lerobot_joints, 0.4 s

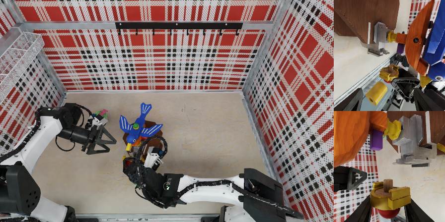R joints 74 83 48 6 28 92, 190 75 176, 66 61 -44, -16 -46 -87, 45. L joints -3 88 75 -80 57 0, 246 150 218, -8 -84 -53, 3 -54 84, 68. Camera -124 -61 876, 64 -1 -77, -1 -100 1
{"right_j1.pos": 74.3, "right_j2.pos": 83.3, "right_j3.pos": 47.9, "right_j4.pos": 5.7, "right_j5.pos": 28.0, "right_j6.pos": 91.8, "right_grip.pos": 50, "left_j1.pos": -3.2, "left_j2.pos": 88.3, "left_j3.pos": 74.9, "left_j4.pos": -80.2, "left_j5.pos": 57.2, "left_j6.pos": -0.4, "left_grip.pos": 75}

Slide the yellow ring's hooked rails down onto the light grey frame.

{"right_j1.pos": 73.1, "right_j2.pos": 83.1, "right_j3.pos": 47.7, "right_j4.pos": 6.2, "right_j5.pos": 26.9, "right_j6.pos": 90.9, "right_grip.pos": 0, "left_j1.pos": -3.2, "left_j2.pos": 88.3, "left_j3.pos": 75.0, "left_j4.pos": -80.4, "left_j5.pos": 57.0, "left_j6.pos": -0.1, "left_grip.pos": 75}
